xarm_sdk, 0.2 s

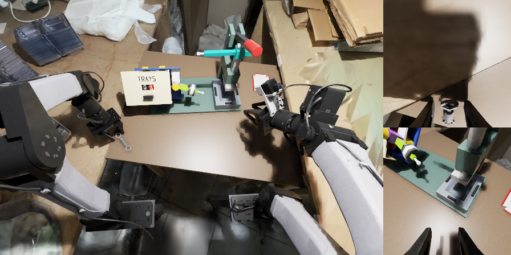R 290 -206 143, 68 46 -57, 57 -82 0, 36. L 278 274 17, -19 -17 -97, 64 -77 1, 38. Camera 32 10 599, 41 -4 -91, -6 -100 1
right.set_servo_cartesian([290.2, -205.7, 142.5, 179.6, -55.0, 35.0])
right.set_gripper_position(328)
left.set_servo_cartesian([278.2, 274.2, 16.6, 179.6, 14.7, 39.8])
left.set_gripper_position(353)

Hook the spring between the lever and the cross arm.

right.set_servo_cartesian([290.3, -205.7, 142.5, 179.6, -55.0, 35.0])
right.set_gripper_position(336)
left.set_servo_cartesian([278.3, 274.2, 16.5, 179.6, 14.7, 39.8])
left.set_gripper_position(312)
